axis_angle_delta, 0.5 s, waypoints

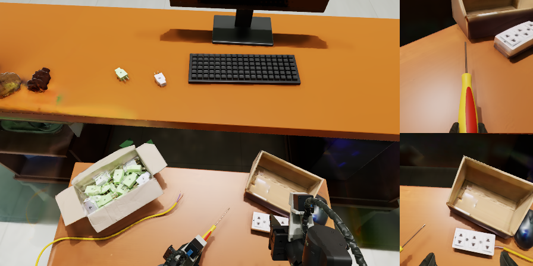R 357 -215 230, 73 3 -68, 4 -100 0, 57. L 309 -23 63, 68 -58 -45, -66 -75 -1, 17. Camera 250 -20 850, 46 1 -89, 4 -100 1

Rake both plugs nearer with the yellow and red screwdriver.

right position: 0.0 0.0 0.0; gripper: 5.8
left position: 7.1 8.5 11.2; rotation: 0.91 -0.42 0.01 22.5; gripper: 0.0
